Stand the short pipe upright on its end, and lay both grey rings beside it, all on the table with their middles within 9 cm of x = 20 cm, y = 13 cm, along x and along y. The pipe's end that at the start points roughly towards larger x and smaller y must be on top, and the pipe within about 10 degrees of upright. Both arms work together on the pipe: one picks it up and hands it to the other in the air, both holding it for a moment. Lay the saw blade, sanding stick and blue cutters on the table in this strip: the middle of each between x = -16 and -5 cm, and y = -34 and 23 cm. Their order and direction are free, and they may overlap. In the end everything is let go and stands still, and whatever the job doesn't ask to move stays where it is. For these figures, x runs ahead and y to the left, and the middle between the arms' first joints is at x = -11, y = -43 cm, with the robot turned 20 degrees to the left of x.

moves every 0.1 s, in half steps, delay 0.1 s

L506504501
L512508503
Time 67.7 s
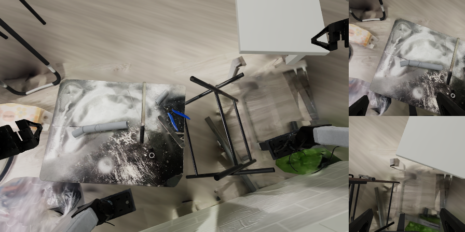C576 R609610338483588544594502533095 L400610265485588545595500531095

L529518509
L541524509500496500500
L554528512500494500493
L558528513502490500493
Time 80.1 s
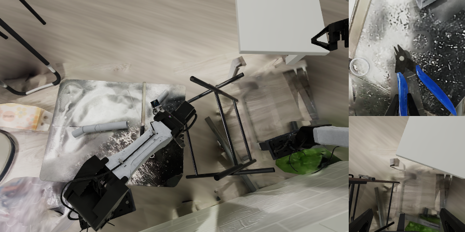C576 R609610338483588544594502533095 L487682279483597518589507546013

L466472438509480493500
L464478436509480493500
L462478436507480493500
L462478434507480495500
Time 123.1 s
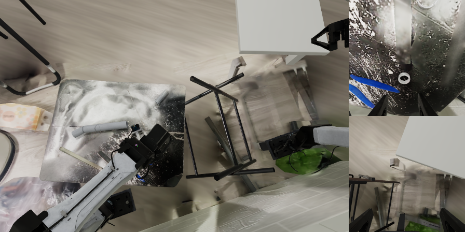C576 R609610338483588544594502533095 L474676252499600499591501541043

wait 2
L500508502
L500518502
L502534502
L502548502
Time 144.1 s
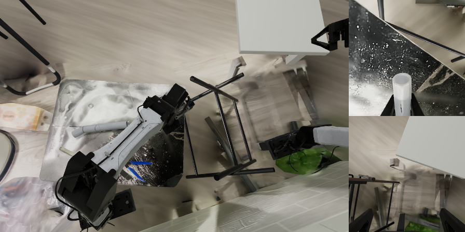C576 R609610338483588544594502533095 L493677286508599507555502416021

L497552488492498503500
L494558487490498503500
L494560487491498505500
L494558487489498505500
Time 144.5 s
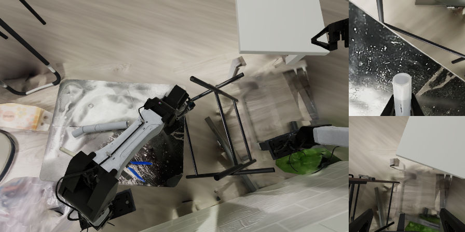C576 R609610338483588544594502533095 L493678286509599509554502416021

L492558485489498505500
L492556483489498505520
L492552483489498505520
L492550483489498505513
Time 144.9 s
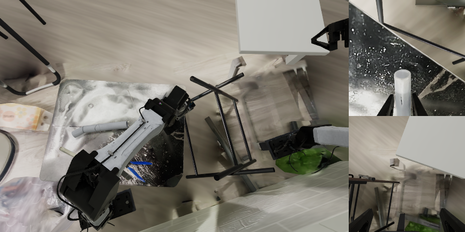C576 R609610338483588544594502533095 L493679287509599509554503416033

L492548483489498505500
L490548483489498505500
L490548483489498505500
L492542483489498505500
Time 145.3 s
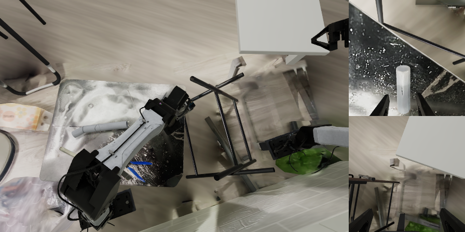C576 R609610338483588544594502533095 L493682286508599507555502416039

L495526491492498503500
L500508498
hold
hold
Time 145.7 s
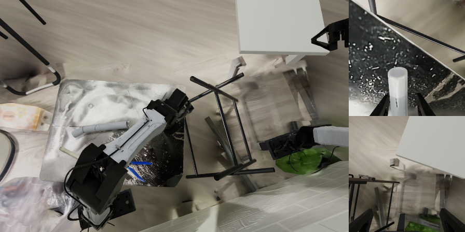C576 R609610338483588544594502533095 L492686284506600504555500417039

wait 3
L500494500
L500490500
L500480500
L500468500
L494456501
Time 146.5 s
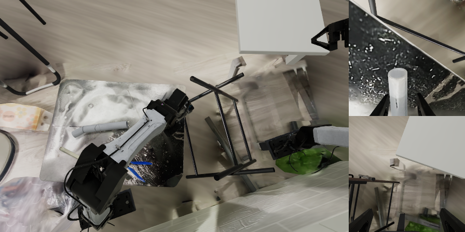C576 R609610338483588544594502533095 L492686284506600503555499417039

L493446505
L478444505502500500500
L464442504
L444446505502502502505
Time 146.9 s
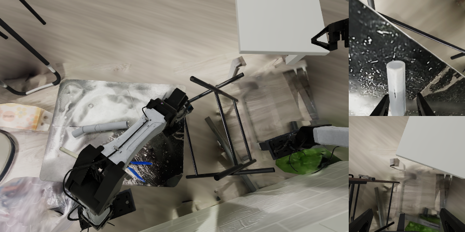C576 R609610338483588544594502533095 L491683283505600501556498417039

L428456501502502504505
L421470493499504506505
L426478489497506508500
L439478493499506506500
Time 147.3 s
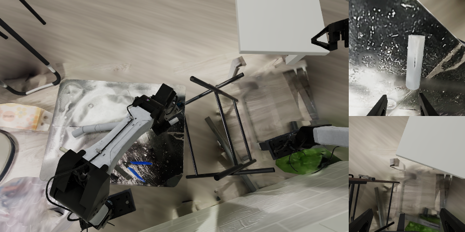C576 R609610338483588544594502533095 L481679284504600500557498418045

L459478495501506506500
L463478496503506506500
L465478496503506506500
L463478496503506506500
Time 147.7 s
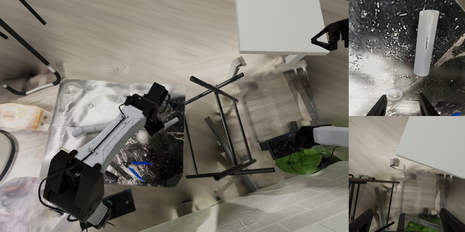C576 R609610338483588544594502533095 L476679283503600498557497418046

L464478498502504504500
L468478498504504504500
L473478497504504504500
L476478499505504505500
